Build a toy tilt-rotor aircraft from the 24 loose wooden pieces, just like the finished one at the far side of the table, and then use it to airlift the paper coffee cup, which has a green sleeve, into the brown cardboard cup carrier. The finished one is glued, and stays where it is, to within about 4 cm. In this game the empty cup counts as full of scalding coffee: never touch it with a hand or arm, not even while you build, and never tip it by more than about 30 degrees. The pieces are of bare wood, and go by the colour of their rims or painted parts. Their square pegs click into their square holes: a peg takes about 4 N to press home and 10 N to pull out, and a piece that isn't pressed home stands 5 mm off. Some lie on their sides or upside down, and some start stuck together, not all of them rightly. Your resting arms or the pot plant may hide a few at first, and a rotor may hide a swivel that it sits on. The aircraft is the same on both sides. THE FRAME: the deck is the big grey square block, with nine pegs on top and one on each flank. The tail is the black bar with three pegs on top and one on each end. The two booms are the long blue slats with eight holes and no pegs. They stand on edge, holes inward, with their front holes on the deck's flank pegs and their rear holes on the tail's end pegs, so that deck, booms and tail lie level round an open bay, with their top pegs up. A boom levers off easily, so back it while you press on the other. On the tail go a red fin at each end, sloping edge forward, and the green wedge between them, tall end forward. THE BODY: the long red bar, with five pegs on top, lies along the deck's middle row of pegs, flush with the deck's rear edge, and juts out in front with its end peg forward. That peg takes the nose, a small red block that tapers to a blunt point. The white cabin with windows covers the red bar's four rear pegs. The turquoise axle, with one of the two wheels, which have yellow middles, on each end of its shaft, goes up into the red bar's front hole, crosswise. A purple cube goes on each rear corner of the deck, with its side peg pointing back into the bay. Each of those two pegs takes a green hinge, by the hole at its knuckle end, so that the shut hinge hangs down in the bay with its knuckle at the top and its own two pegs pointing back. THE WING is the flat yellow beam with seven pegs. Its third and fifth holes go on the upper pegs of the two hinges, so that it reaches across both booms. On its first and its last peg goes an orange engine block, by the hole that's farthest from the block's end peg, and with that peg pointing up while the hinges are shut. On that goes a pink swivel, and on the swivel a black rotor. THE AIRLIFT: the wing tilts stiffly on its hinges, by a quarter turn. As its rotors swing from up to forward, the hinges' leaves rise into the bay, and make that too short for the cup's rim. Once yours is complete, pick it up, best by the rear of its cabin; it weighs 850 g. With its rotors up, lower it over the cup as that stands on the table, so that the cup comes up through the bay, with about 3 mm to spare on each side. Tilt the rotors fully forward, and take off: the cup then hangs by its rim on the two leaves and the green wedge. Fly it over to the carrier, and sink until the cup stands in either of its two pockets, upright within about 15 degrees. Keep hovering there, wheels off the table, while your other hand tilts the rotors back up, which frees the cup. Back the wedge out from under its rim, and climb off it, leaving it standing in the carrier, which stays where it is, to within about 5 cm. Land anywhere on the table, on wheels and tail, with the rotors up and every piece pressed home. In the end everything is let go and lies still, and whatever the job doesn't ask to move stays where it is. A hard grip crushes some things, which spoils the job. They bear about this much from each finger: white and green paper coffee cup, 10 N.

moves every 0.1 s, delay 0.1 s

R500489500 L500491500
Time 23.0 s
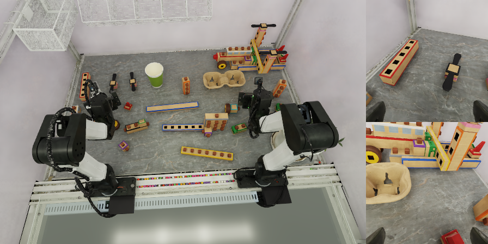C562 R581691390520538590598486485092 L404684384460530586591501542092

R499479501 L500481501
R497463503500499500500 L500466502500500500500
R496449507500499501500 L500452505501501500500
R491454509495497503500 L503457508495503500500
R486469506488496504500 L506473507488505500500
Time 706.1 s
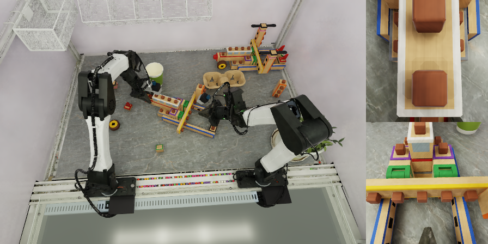C562 R518695366424555534542501591003 L461701386547586480462499407032

R526498512493509497511
R526497518492511496526
R526493524493514496526
R525492525495514496513
R529494525494516496517
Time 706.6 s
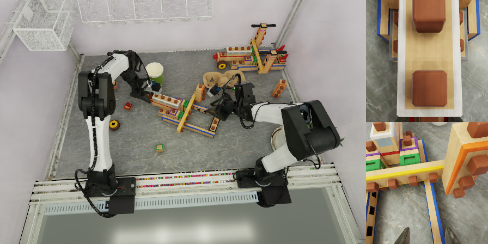C562 R530694374432561541555505583039 L461701386547586480462499407032

R533496526493518496517
R530496524493516496508
R533495524493517496500
R535497523492518496500
R532499519492517496500
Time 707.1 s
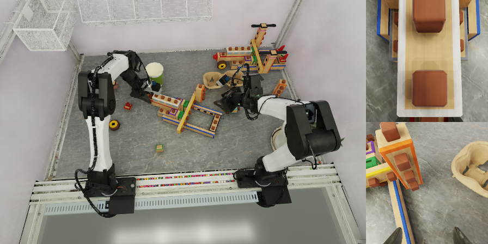C562 R543691384445566551573507568055 L461701386547586480462499407032

R535500519492518496500
R538500518491519496500
R536501516491517496500
R538501515491518496500
R539502513490519497500
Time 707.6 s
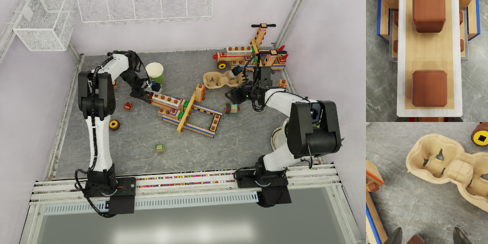C562 R556688390459571557585508551055 L461701386547586480462499407032

R536503511491517497500
R539501511491518497500
R542500509491519497500
R538501508491517497500
R541500506491518497500
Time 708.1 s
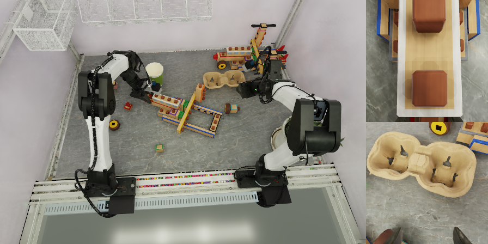C562 R571686394474576559595508531055 L461701386547586480462499407032

R542501504491518497500
R539501503491517497500
R541499501491518497500
R542499499491519497500
R539499498492518497500
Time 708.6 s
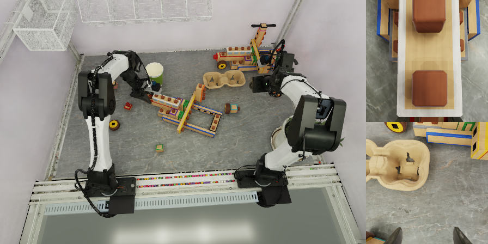C562 R587684395489581558599506510055 L461701386547586480463499407032

R541499496492518497500
R543499494491519498500
R540498494492518498500
R539499493492517498500
R533500492493515498500
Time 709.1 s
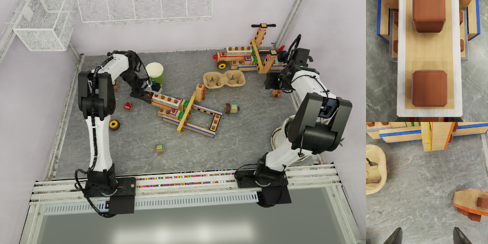C562 R600681393502584555600504491055 L461701386547586480463499407032

R530501493493514498500
R527501494494513499500
R521502496495510499500
R517506499495508499500
R514509502496506499500
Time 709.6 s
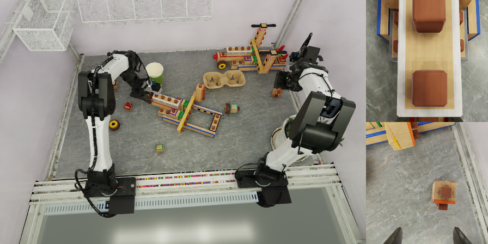C562 R609680391509586551598502478055 L461701386547586480463499407032

R513510504496505499500
R513509505497505499500
R513507506498505499500
R513506507499505498500
R512505508499505498500
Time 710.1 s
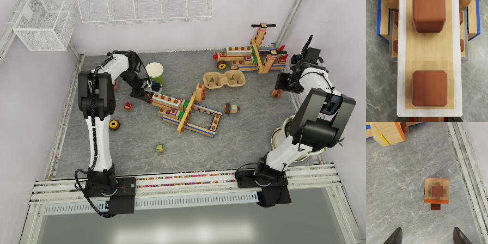C562 R611684390511588547597502475055 L461701386547586480463499407032

R510502508500504498500
R509501508500503498500
R509499508500503498500
R508500508500503498500
R508500507500502498500
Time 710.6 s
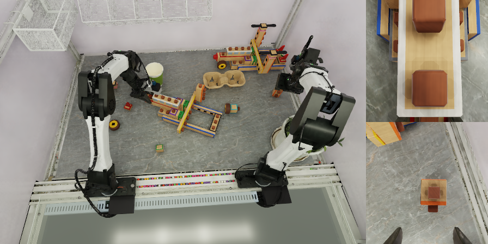C562 R612684391512588547596501473055 L461701386547586480463499407032

R506501505
R504501503
R502499502
hold
hold
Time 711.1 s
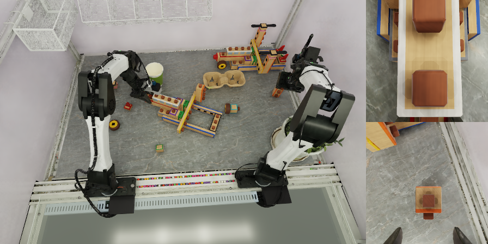C562 R614684393514588546596500472055 L461701386547586480463499407032

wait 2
R499504501502500499500
R499509502503500497500
R499515503502500497500
R498521503
R499522505
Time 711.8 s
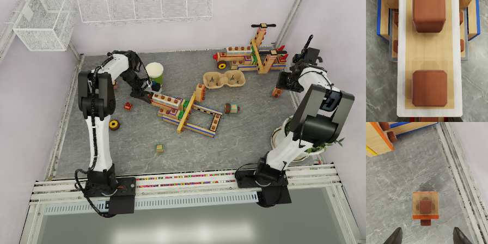C562 R615686394517586549596498471055 L461701386547586480463499407032

R500525506
R498526505
R498526504
R497525504
R496524503
